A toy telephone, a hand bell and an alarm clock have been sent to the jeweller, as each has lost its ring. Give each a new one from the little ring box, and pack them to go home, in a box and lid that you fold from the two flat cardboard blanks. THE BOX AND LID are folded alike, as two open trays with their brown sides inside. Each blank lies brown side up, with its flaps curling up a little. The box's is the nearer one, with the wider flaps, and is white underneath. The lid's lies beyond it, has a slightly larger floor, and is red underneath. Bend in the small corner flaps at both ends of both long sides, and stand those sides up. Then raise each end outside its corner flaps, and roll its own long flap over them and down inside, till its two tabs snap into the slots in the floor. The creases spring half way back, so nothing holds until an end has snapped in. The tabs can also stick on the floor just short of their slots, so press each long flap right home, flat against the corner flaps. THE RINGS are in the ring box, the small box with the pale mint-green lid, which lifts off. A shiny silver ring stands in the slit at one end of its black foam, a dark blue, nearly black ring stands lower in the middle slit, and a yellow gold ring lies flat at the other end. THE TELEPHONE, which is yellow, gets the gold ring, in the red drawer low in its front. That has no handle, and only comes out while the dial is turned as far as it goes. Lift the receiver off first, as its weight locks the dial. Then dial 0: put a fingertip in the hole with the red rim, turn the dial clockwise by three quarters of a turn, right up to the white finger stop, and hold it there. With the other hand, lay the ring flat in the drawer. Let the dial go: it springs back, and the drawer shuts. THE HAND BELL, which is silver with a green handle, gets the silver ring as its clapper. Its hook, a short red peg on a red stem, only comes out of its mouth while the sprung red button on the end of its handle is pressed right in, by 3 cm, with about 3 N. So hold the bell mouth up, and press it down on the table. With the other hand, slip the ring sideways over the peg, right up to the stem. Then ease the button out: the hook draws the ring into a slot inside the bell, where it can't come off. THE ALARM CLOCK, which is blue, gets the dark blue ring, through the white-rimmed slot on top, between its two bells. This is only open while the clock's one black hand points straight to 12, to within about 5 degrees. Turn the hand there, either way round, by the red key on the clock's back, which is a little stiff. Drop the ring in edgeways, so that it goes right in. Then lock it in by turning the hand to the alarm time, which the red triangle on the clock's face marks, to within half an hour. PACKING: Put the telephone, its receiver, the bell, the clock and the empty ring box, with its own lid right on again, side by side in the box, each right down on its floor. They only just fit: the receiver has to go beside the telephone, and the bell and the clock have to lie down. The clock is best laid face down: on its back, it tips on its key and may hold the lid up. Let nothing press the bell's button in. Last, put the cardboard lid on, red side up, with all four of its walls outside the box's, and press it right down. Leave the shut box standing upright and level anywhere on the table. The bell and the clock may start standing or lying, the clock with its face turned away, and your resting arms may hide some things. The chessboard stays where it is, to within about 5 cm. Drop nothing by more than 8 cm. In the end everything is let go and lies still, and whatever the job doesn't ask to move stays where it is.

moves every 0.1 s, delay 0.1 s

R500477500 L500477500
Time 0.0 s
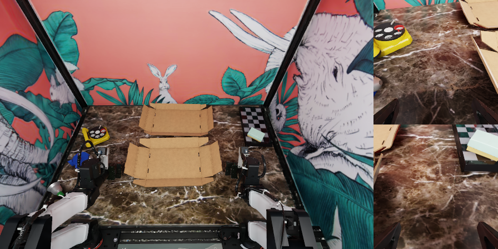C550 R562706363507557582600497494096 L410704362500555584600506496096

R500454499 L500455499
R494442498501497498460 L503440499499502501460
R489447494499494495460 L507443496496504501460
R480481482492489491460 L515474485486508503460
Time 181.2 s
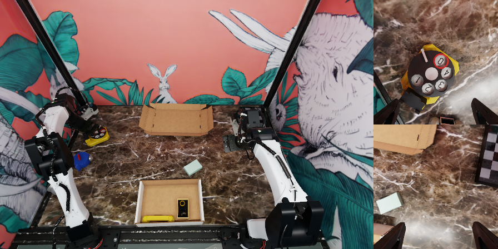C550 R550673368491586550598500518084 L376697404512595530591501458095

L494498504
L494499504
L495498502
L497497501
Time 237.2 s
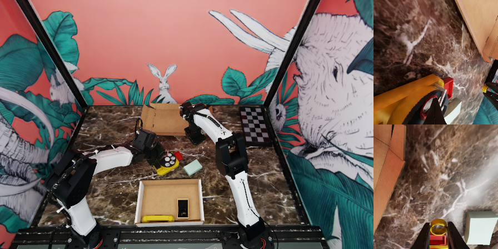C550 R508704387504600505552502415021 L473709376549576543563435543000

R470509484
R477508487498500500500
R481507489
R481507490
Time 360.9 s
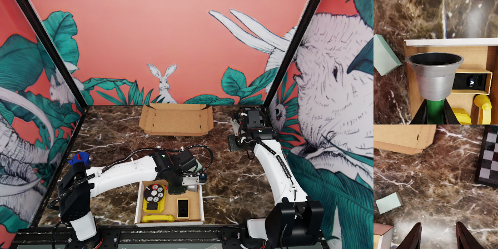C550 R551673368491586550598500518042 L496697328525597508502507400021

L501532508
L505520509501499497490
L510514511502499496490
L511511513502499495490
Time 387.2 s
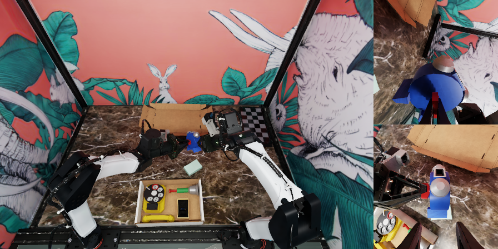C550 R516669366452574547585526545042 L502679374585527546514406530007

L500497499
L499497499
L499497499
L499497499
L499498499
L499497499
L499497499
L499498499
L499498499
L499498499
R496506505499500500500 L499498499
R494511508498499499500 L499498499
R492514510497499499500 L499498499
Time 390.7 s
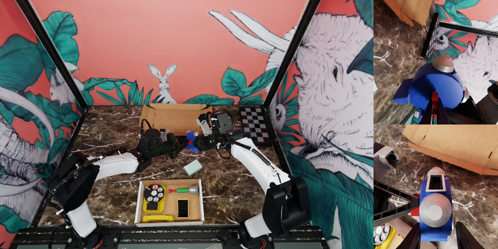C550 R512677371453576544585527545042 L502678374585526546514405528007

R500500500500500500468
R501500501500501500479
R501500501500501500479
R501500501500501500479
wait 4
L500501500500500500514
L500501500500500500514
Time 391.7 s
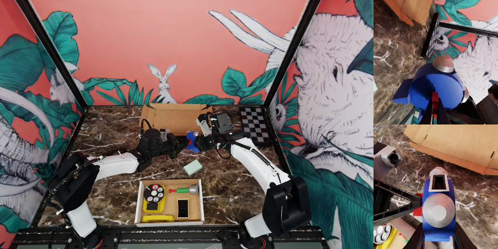C550 R511677371452576544585527546032 L502678374585526546514405528008

L499501500500500500512
R499497500 L499504500
R499497500 L486501493
R499497500 L473497486
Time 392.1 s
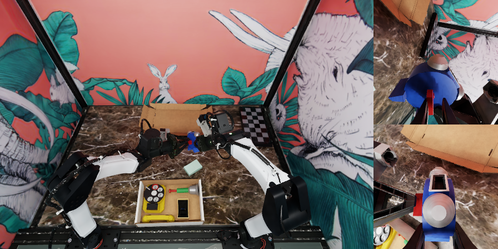C550 R512678371453577544586527544032 L502677374585525546513405527020

R499497500 L474497486
R498496500 L468496488500499504500
R498496500 L465502490501499508500
R498496500 L457512491502498516500
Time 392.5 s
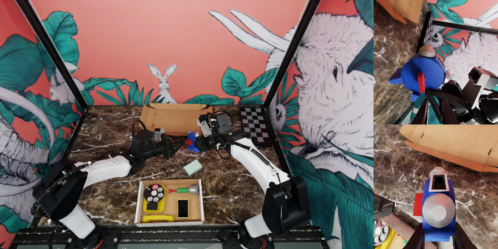C550 R512678371454577544586527543032 L496671370586521546511403523020

R498496500 L454517494504497521500
R497496504507496497490 L455521495505497526500
R497496508514494493490 L454528495505496529500
R497495512519492489490 L452532495504496531500
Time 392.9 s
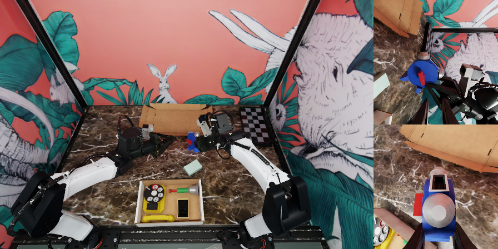C550 R512678371454577545586525545032 L484666369582526551523403511020

R498493516523492487490 L450533496503496532500
R499487519526492487490 L449533496502496533500
R499484521528492487490 L449531495502497533500
R500481522529494486490 L449526495501498533500
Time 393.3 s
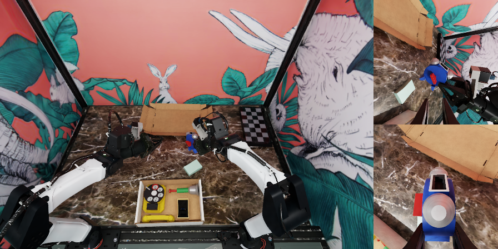C550 R511682373460576552584507554032 L471668369572539557546411503020

R499478523530495486490 L449520496501499533500
R499475524531496486490 L449517495501500533500
R500474524532497486490 L449519493500500533500
R501473525532499486490 L448521491498501534500
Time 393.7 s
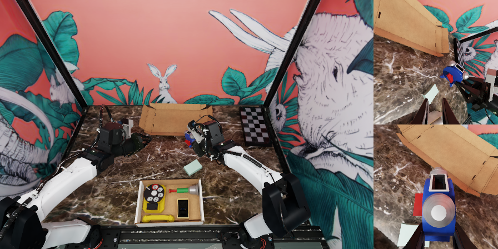C550 R510684376466570563579484560032 L458668370559551562567426496020

R502471526532500486490 L447521491496501534500
R501469527532501486490 L446519491495502534500
R501470528531503486490 L446518489494503533500
R501473527530504485490 L446518487492504533500
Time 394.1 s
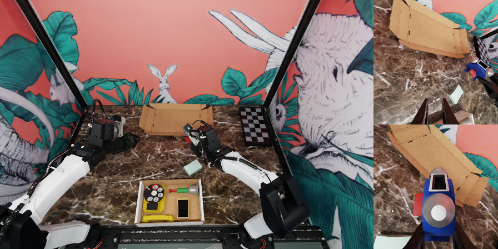C550 R510682381474558577572459556032 L445669371544563564585448493020

R501478527529505485490 L446518486491505533500
R502480526528507484490 L446518485488506532500
R503479526527509485490 L447520485486507531500
R503476521523508490490 L461522484485506524500
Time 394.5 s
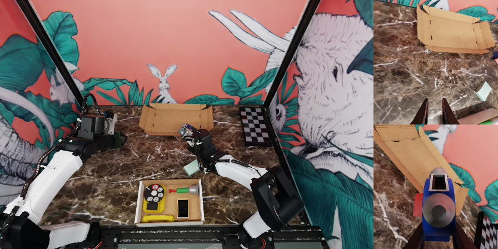C550 R509682386483545588563437545032 L431667371528572564596473489020

R504473519522508492490 L465522483485506521500
R505473517520508493490 L468521482485505519500
R504476516519508494490 L467518484486504518500
R503480513516507495490 L471517485487502516500
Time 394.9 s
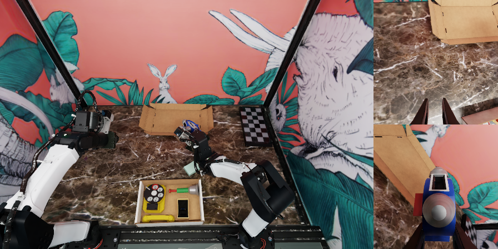C550 R509681391491533594556424532032 L422669371517579558598490484020

R504481513516510494490 L480516485488501511500
R504481514516511493490 L486516485489500507500
R503481514516512493490 L489515486489499505500
R504478512514510496490 L491514487490498504500
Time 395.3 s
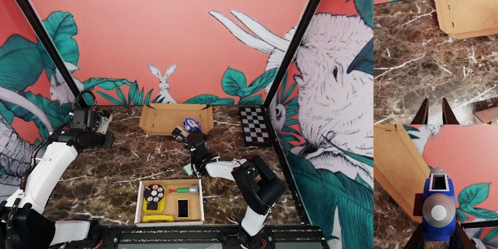C550 R508681393497526597551417524032 L419669370512582556598498481020

R504472513515510498490 L491514487490498503500
R503468514516511498490 L492513487491498503500
R501469516517512497490 L492513487491498503500
R501473514516511497490 L492513488491497502500
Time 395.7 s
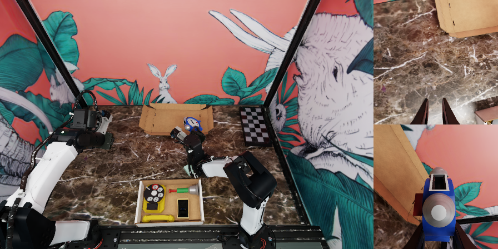C550 R509682396506518598544411514032 L418670370512582556598499481020

R502475510513509499490 L492513488491497502500
R504474506511507502490 L492513488491497502500
R503473505510505504490 L492513488491497502500
R501474504509504505490 L492513488491497502500
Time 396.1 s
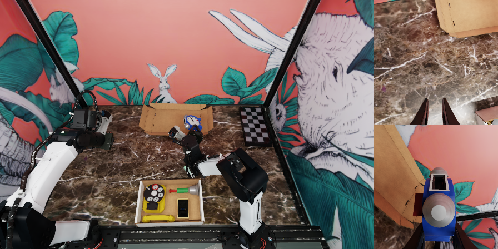C550 R509682398512513598539408507032 L418670370512582556598499481020

R500477504508503505490 L493512489491498502500
R500478504507503504490 L495509491493498502500
R500479504507503504490 L497505493496499501500
R500479504507503504490 L499502495
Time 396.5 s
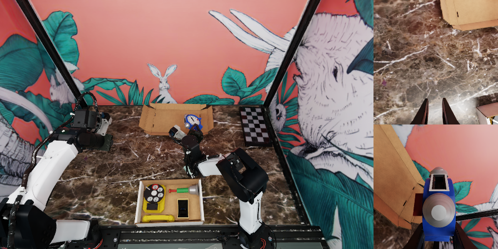C550 R509681398513511599539408505032 L417672368509586550598500482020

R500479504507503505490 L499502496
R500479504507503505490 L499502496
R499479504507503505490 L499501496
R500479504507503505490 L499501496
R499479504507502505490 L499502496
R500480504507502505490 L499501496
R500480504507502505490 L499501497
R500480504507502505490 L499501496
R500480504506502504490 L499501496
R500481504506502504490 L499501497
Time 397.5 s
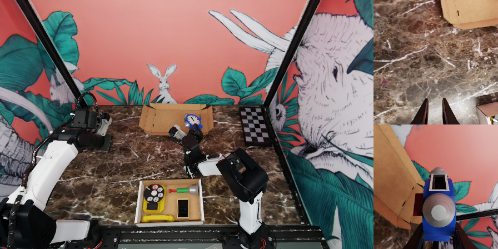C550 R509680398513510599540408504032 L416673368509586550598500483020

R500482503506502504490 L499501496
R500484503505502504490 L499501496
R501485503505502503490 L499501497
R501486503505502503490 L499501497
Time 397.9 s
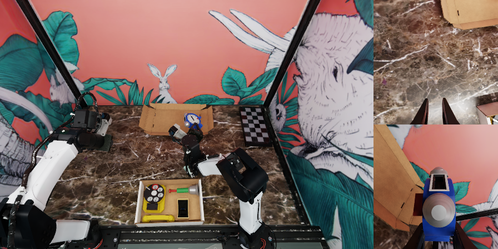C550 R509679398513509599540409503032 L416673368509586550598500483020

R501486503505502503490 L499501497
R501486502504502503490 L499501497
R501487502504502503490 L499501497
R501487502504502503490 L499501497
R501487502504502503490 L500501498
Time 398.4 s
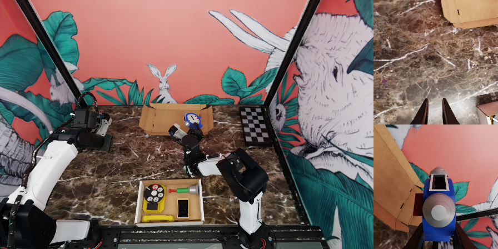C550 R509679398513509599541409503032 L416673367509586549598500483020

R501487502504502503490
R501487502504502503490
R501487502504502503490
R501488502504502503490
R500490502503502502490
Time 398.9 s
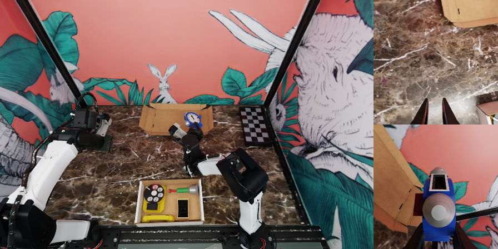C550 R509678399513508599541409502032 L416673367509587549599500483020

R500494501
R500497500
hold
hold
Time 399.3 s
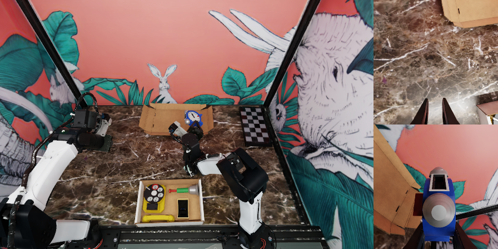C550 R509676399515506599543410499032 L416673367509587549599500483020

hold
R497496496501496507490 L510497500502501495505
R496493493501493515490 L521494502505501490505
R495489489502489521490 L529491503507501486500
R495487486502487525490 L536490505509502483500
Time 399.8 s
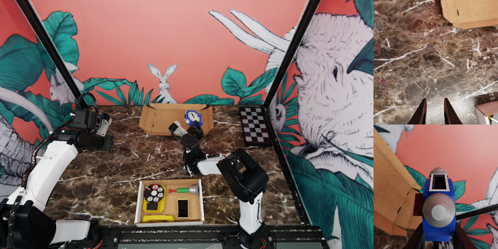C550 R509675399513506599548412499032 L418672367511586550599498483025

R496487485501486526490 L539488506509503481500
R495489486499487527490 L539488508509503480500
R495492486498486527490 L539486508509504480500
R495494486497487527490 L540486508509505479500
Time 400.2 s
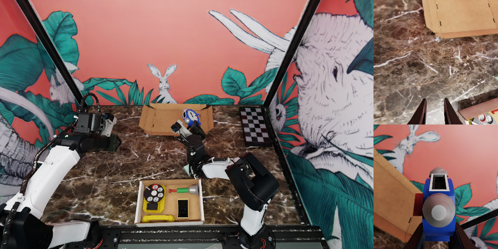C550 R507670395501504600568427502032 L427670368524580555597484481025

R496496486495487526490 L540485508509505479500
R496497486494487526490 L541484508508505479500
R496496485493487526490 L541482508508506479500
R497497484493487526490 L541481508507507479500
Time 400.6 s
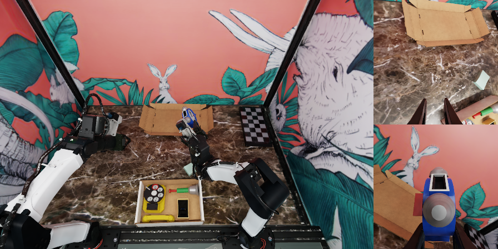C550 R505666392491503599582444510032 L436669369537572558593471477025

R496498484492487526490 L541482507507507479500
R496499484491487526490 L541482506506508479500
R496499485490487525490 L542484506505509479500
R496499484489486525490 L542484507504509479500
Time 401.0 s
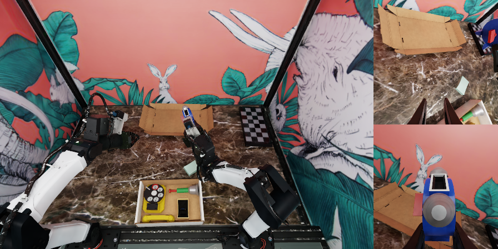C550 R504661388478503598593471522032 L448664370553560560584456469025

R496499484489487525490 L542486507503510479500
R495500483488487525490 L542487506503510479500
R495501483487487524490 L542486505503511480500
R495501482486488524490 L542484504503511480500
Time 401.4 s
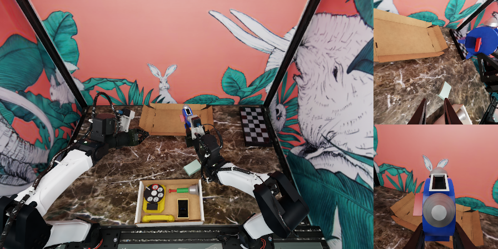C550 R503657384468502595595496532032 L458662372567548556573442463025

R496507483487489520490 L542483504502512480500
R496514484489491517490 L542483504502512481500
R497526486491493510490 L541484504501512482500
R498532488493495505490 L540484503502511483500
